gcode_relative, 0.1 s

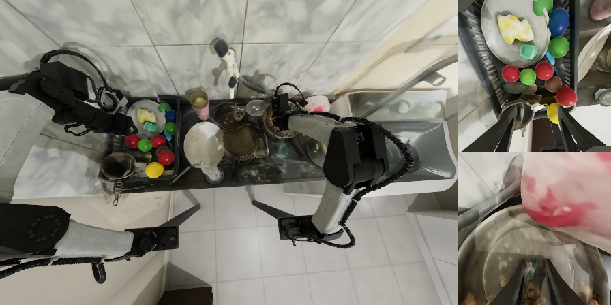R 511 -335 66, 43 -56 -71, -83 -56 -6, 30. L 410 371 210, 15 -2 -99, -17 -99 0, 63. Camera 172 10 666, 27 -5 -96, -6 -100 3

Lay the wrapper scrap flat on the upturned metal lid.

T1 G91 G1 X-1.6 Y0.3 Z11.2 A0.0 B0.0 C-0.2 S30.1
T2 G91 G1 X0.0 Y0.0 Z0.0 A0.0 B0.0 C0.0 S63.3
